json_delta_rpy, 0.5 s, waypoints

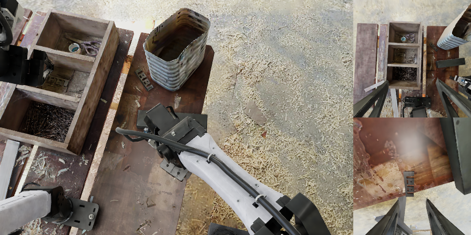R 185 -34 57, 0 -1 -100, 93 -37 0, 50. L 271 309 303, 47 2 -88, 3 -100 0, 92. Camera 64 -46 788, 31 7 -95, 22 -98 0

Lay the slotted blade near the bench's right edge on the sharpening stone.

{"right": {"position": {"x": -7.4, "y": 7.6, "z": -48.2}, "rotation": {"roll": 0.2, "pitch": 0.6, "yaw": 0.0}}}
